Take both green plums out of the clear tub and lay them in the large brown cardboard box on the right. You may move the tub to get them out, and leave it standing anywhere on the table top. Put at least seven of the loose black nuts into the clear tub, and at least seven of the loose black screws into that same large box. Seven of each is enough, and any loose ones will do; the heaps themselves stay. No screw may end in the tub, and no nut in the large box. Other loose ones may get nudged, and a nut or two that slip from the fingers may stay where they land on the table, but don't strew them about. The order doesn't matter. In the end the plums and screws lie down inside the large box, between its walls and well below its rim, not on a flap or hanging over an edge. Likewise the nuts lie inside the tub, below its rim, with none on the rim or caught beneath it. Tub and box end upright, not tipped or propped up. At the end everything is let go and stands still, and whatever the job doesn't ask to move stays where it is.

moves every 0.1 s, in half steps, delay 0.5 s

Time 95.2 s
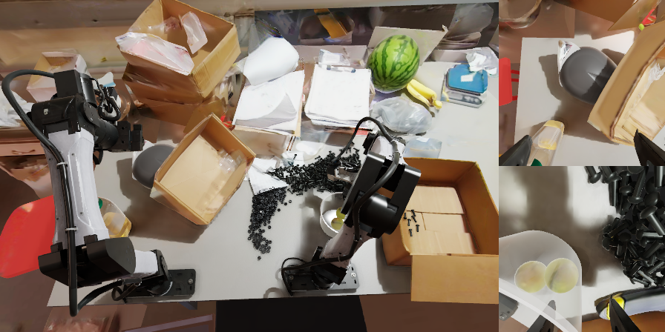C556 R571704348490598484570518569047 L413641364496588548600501506092

R486448499530600509500
R471476485525606513500
R453494470525608511500
R450506467526608509500
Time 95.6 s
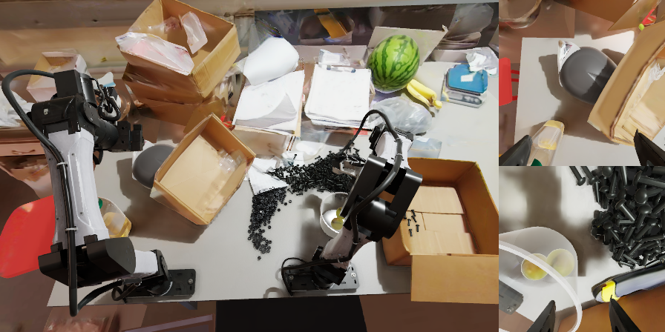C556 R574692350492599494579510561047 L413641364496588548600501506092

R448512461526610505500
R446518457524612503500
R450526451520612501500
R461528448518616497500
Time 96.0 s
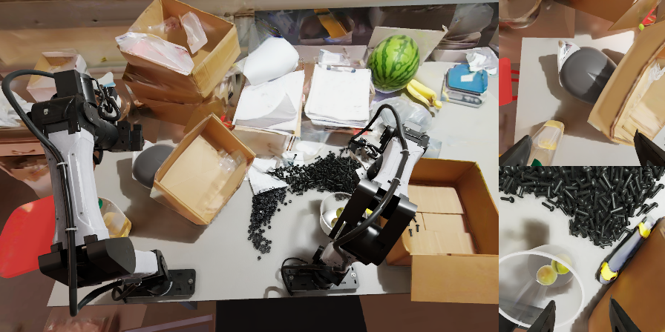C556 R571685348495598517599502512047 L413641364496588548600501506092

R484532465512596497500
R505534478506576496500
R515534489498550498500
R512534491492530500500
